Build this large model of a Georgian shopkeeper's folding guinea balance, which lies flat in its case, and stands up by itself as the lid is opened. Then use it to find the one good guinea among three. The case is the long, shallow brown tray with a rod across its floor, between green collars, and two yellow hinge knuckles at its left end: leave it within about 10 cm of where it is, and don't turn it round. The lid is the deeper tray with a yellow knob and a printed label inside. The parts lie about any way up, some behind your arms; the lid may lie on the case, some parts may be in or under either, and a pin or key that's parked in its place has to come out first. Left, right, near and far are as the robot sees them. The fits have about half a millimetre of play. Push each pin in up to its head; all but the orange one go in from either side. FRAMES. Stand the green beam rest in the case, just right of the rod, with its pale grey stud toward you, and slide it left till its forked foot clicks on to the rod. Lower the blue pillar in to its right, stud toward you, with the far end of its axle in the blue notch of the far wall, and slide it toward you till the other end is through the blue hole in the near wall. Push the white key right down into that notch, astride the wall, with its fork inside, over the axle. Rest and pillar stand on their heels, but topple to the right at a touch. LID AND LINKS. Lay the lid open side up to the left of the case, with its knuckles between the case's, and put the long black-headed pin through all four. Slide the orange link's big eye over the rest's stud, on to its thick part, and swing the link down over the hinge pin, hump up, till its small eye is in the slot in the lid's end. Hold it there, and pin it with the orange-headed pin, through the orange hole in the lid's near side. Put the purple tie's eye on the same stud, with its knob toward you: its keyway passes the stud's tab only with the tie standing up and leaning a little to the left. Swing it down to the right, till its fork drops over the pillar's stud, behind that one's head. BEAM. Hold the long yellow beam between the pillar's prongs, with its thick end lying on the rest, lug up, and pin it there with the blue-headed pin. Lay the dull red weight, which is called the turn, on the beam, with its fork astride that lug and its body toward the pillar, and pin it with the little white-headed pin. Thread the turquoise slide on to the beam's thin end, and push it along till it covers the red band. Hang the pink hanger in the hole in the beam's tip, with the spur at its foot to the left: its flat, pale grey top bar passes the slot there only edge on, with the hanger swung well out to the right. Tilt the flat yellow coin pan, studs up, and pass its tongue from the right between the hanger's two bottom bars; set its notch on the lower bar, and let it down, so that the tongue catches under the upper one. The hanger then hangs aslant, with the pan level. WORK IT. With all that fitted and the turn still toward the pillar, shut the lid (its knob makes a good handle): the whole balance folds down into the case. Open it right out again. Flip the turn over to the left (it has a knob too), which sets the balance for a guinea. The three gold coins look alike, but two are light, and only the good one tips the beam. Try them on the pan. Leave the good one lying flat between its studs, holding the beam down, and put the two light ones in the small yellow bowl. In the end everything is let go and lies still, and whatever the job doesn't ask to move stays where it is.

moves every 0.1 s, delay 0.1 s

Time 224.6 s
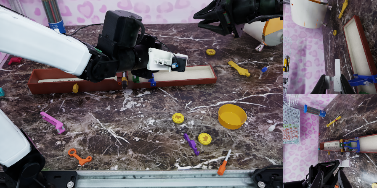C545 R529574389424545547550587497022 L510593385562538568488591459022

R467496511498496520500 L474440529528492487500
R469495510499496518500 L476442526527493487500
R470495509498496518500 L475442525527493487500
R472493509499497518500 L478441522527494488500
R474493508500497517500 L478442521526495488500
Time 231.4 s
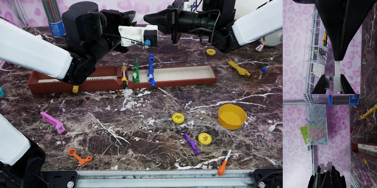C545 R498576402408507537505600492004 L492574399551502586503600496022

R508499498501500500516 L507501496500504500500
R512502496500500499506 L507499496501504500500
R517502494 L507498496501503499500
R521503492 L506498496502503499500
R523503492 L504498497
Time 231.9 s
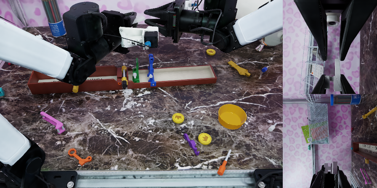C545 R500575401407506537504600494020 L494574398553503585503600495022

R519504495
R518505496 L497500502
R518506496 L494501503
R519506496 L494502504500496501500
R520506496 L492501504500496500500
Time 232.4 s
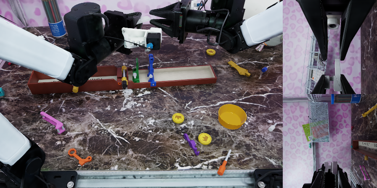C545 R503574399407506535504600494020 L496574396557501582504600496022

R521505497499502498500 L491501506499495501500
R520506498499502498500 L489502507499494501500
R517506498499502499500 L488502508499493501500
R516506498 L488502508499493501500
R515505499499503499500 L488502508499493501500
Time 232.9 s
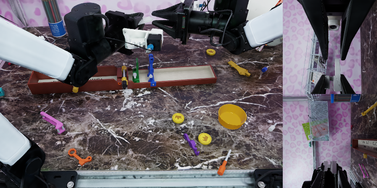C545 R504575397406507535505600494020 L497574396559501581504600497022

R515502500 L490502507499494501500
R515502500 L492502505499495501500
R513500501 L494502504499496501500
R508500501 L496502502
R503500500 L497501501
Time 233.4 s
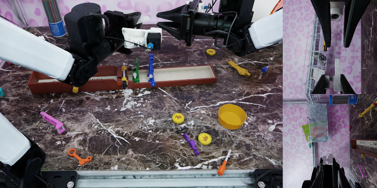C545 R508575397407507537505600493020 L495574397555501584503600496022

hold
R500502499
hold
hold
hold
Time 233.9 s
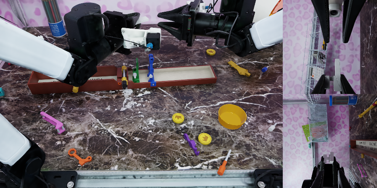C545 R507576397407507537505600493020 L495574397554502584503600496022

hold
R492502502499499500500
R485503503
R486503504
R483504507500499501500
R483504509
R485503510
R485500510
R486497510
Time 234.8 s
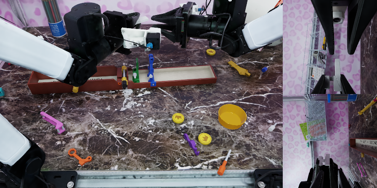C545 R503577397406508534506600492020 L495574397554502584503600496022

R488498510
R488499510
R488500510
R489499510
R489499509
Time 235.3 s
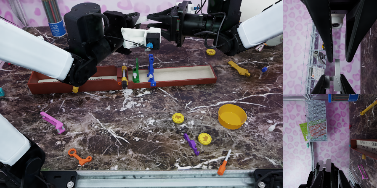C545 R500577398406508534505600493020 L495574397554502584503600496022

R490499508
R491500508
R493501507
R494501507
R494501507
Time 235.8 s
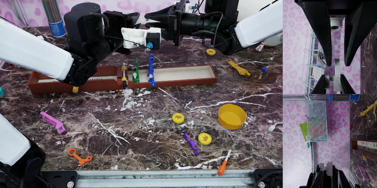C545 R499577399406507535505600494020 L495574397554502584503600496022

R494501507500501501495
R495500506500501501495
R497499503500501501491
R499498502500500501492
R499498501500500501493
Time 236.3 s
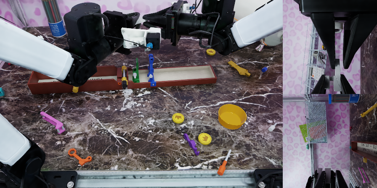C545 R498577401407507536505600494009 L495574397554502584503600496022

R500499500499500500495
R500501500499500500495
R500501500499500500495
R500501500499500500495
R500501500499500500505
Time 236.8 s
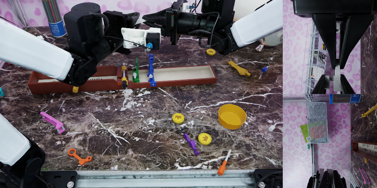C545 R498577401407506536504600494006 L495574397554502584502600496022

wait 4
L501500500500500499514
L501500500500500499513
L496499492500501499509
L493499486
L492500484
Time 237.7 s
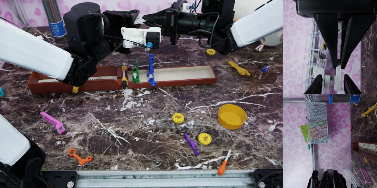C545 R498577401407506536504600493006 L494573396554500584504600497035

L492505484
R501502500 L494507486
R501503500 L494507487
R501503500 L495508488
R501502500 L496511489497501503500
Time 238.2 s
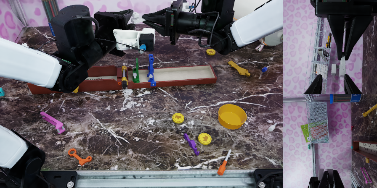C545 R497577401407506536504600493006 L490570391554497584506600499035

R501502500 L497515490496501504500
L497516490496501504500
L498516491496501504500
L499517494496501504500
L500516496496501504500
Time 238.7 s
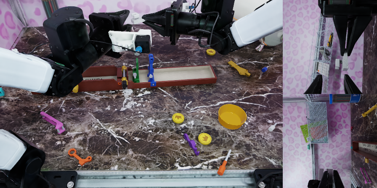C545 R497577401407506536504600493006 L489570388554497584506600499035

L501516497496501504500
L501516497496501504500
L501515497497501503500
L501513497497501503500
L501508498
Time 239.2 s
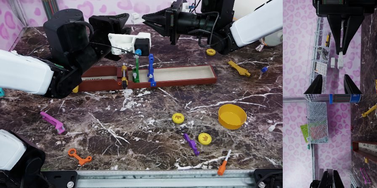C545 R497577401407506536504600493006 L488573388554500584505600497035

L502504499
L501501500
hold
hold
hold
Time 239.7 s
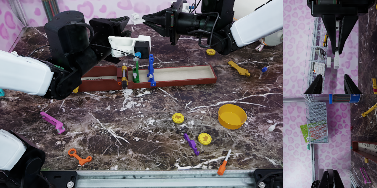C545 R497577401407507536504600493006 L488574388555502584503600496035

hold
R495488508504498498500 L499506506497503500500
R490477516507496497500 L499512511493505499500
R485465523511494496500 L499519516489508499500
R489471518509495497500 L501513513491507498500
R490478516510493494500 L503511516489510497500
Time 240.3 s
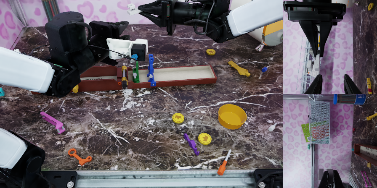C545 R494568407406505533506600502006 L487580391558510581501599487035

R488486516512491491500 L505512520486513496500
R486485519516488489500 L504519527482515496500
R487485517519487488500 L505524526480517497500
R490491513519486488500 L506527523479519497500
R491496510519486487500 L507528521479520497500
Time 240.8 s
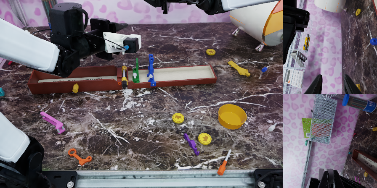C545 R489561415403510524516596523006 L487587402569523568500595469035

R493502508518486487500 L506529520478520497500
R494505507519486487500 L506530519478520497500
R496507505519486487500 L505530518478520497500
R498509504519485488500 L504531517478520497500
R500513502519485488500 L502533516477520498500
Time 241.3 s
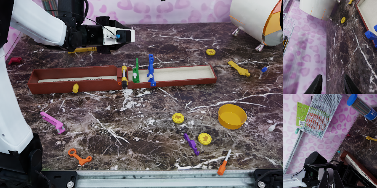C545 R487561420403520513524584549006 L488598413582535546493585447035

R501515501519485488500 L501534515476520498500
R502519499518485488500 L501526505481515498500
R503521497518485488500 L500517494486510498500
R505524495518485488500 L500510486490506498500
R507526494518485488500 L500505491494504498500
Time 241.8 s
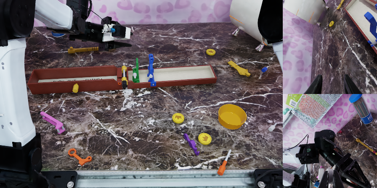C545 R487566423405531505525564573006 L488606418588541526485574435035

R509529493518485488500 L500503495496503498500
R510531492518485488500 L500502497497502499500
R512535491518485488500 L499502499
R513537491518486488500 L499502501
R514540490518486488500 L499502501
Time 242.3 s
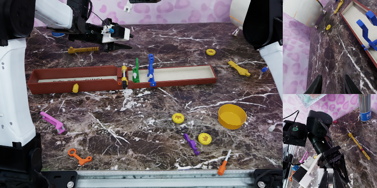C545 R489577422410544498518541590006 L488606417589540523484573433035

R515541490519486489500
R517546489519487489500
R518548488518487489500
R515525491516490493500
R513508494520491496500
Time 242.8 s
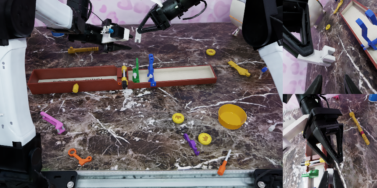C545 R495601417419559492508524597006 L488606417589541523484572433035

R513504493521491498500
R514508491519491498500
R509500496515494499500
R507500498512495500500
R507498498510497500500
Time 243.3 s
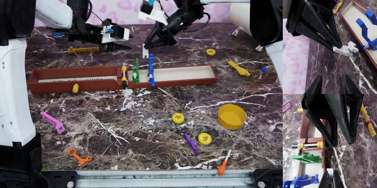C545 R500610414423564494499508600006 L488606417589540523484572433035

R507498495509497501500
R507496496508498501500
R505493498507498501500
R504490499506499501500
R504489499505499502500
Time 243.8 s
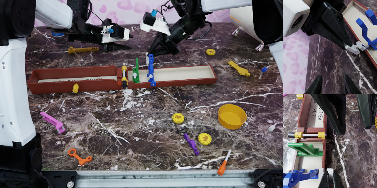C545 R502616412425565495495502600006 L488606417589540523484572433035

R504489497504499501500
R504489498504499501500
R504489498504499501500
R503487498503500502500
R502485499
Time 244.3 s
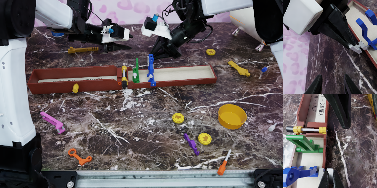C545 R503619411425566496494499600006 L488606417589540523484572433035

R501483499
R501483499
R501483499
R501483499
R501485498
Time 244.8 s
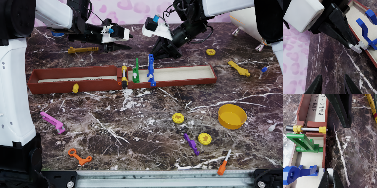C545 R503617411424565498494496600006 L488606417589540523484572433035

R500490498
R500497497
R500503497497500500500
R500503497
R499503498
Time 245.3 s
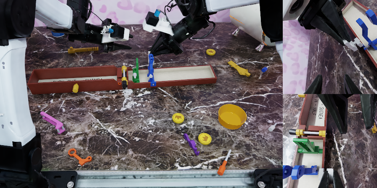C545 R504614411424565499494495600006 L488606417589540523484572433035

R499502499
R499502499
R499502500
R499502500
R499502500
R500503500
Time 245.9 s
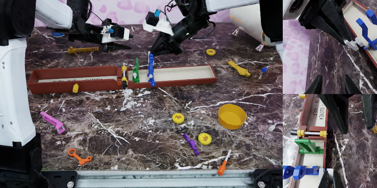C545 R504614411424565498494496600006 L488606417589540523484572433035

R500503500
R500503500
R500503500
R500503500500500499490
R500503500
R500503501
R500503501
R500503501
R500502501
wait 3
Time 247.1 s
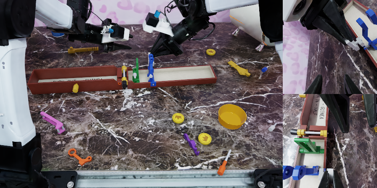C545 R504615411424565497494497600006 L488606417589540523484572433035

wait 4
R499504498500500500495
R498506497499499499495
R498506497
R499508497
R499508496
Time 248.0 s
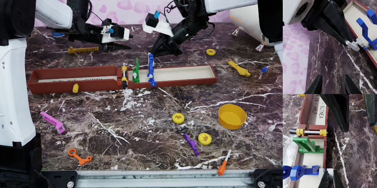C545 R504616411425566497495498600006 L488606417589540523484572433035

R499508496499500500495
R499510495
R499510495
R499509495
R499507496
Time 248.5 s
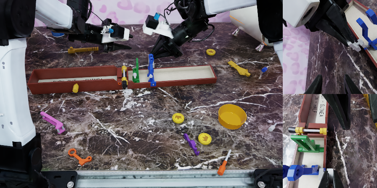C545 R504617411425566497495498600006 L488606417589540523484572433035

R499506495
R499506495
R499504496
R498501498
R498500499
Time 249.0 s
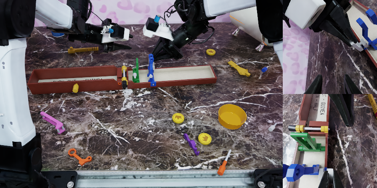C545 R504618410425566497494499600006 L488606417589540523484572433035

hold
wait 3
R500500500499500499495
R500500500498500499495
R500501500
R500501500
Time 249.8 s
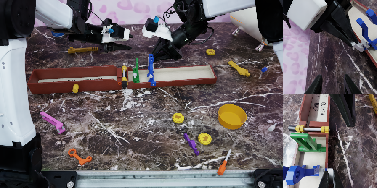C545 R503619410425566496494499600006 L488606417589540523484572433035

R500501500
R500502500
R500503501
R500504500
R501505500
R501505501
R501503501
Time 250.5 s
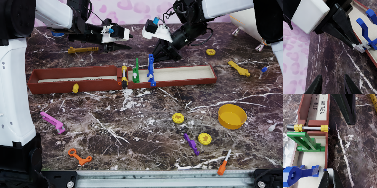C545 R503620410425566496494500600006 L488606417589540523484572433035

R501502501
hold
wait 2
R500502501
R499504500501500500495
R499505501
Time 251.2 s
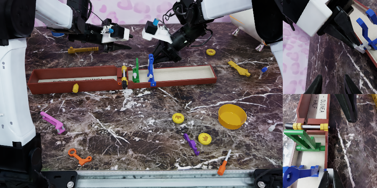C545 R503621410425566496494500600006 L488606417589540523484572433035

R499506500
R499507500
R500507500
R500506499
R500506499
R500506500
R500506499
R500506499
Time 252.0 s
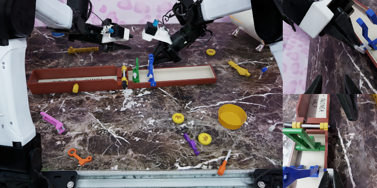C545 R503622410425566496494500600006 L488606417589541523484572433035

R499505499
R499502500
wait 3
R501501501
R502500502500501500495
R502500502
R502501502
R502501502500500500514
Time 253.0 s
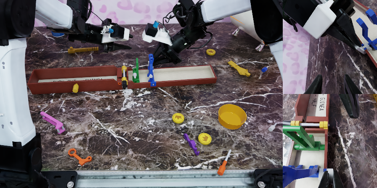C545 R503623410425566496495500600006 L488606417589541523484572433035

R502500502500500500513
R502500502500500500511
R502498501
R502496501
R502496501
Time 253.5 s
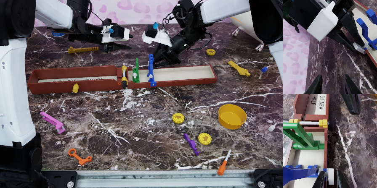C545 R504624410425566496495501600018 L488606417589541523484572433035

R501496501
R501496501
R500496500
R500496501
R500496501
R499496501
R499496501
R499496502
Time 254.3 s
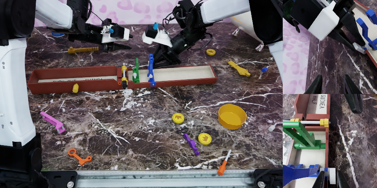C545 R504625410425566495495501600018 L488606417589541523484572433035

R499496502
R499496501
R499498500
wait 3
L493493493497494498500
L486485487494487496500
L479478481491481495500
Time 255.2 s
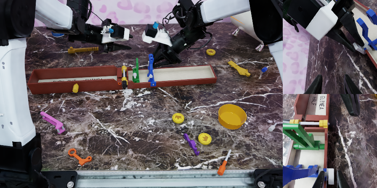C545 R504624410425566496495501600018 L487607415588541524487569429035

L475467483492477494500
L474463488494476494500
L474468487492475494500
L474473486491475494500
L473476485490475494500
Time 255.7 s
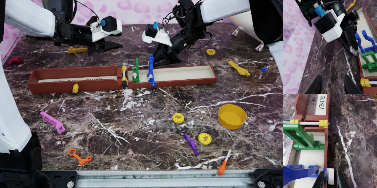C545 R504624410425566496495501600018 L479596406581540542511561421035

L472476485490475494500
L472476485489475494500
L471479483488474494500
L471483481486474494500
L470487479485474494500
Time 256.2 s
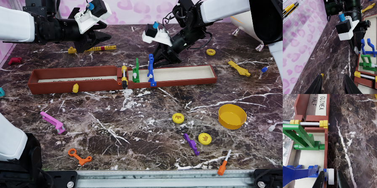C545 R503624410425566495494501600018 L471584399570539560537552423035

L470489479484474494500
L470491478484474494500
L469492478484474494500
L469493478484474494500
L469491478484474494500
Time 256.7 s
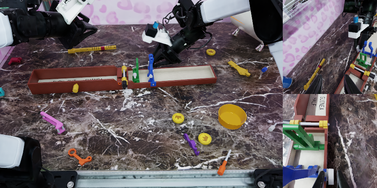C545 R503624410425566496494500600018 L462576391554544572562537431035

L469486478485474494500
L469481479487474494500
L469481478487474494500
L469483477486473494500
L468484476486473494500
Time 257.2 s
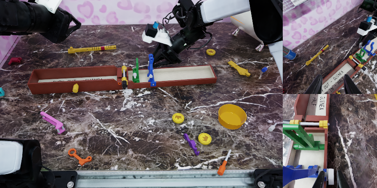C545 R503624410425566496494501600018 L454567383536552577582522447035

L468485475486473495500
L469485474487474495500
L469485474487474495500
L469485473487474495500
L469485473487474495500
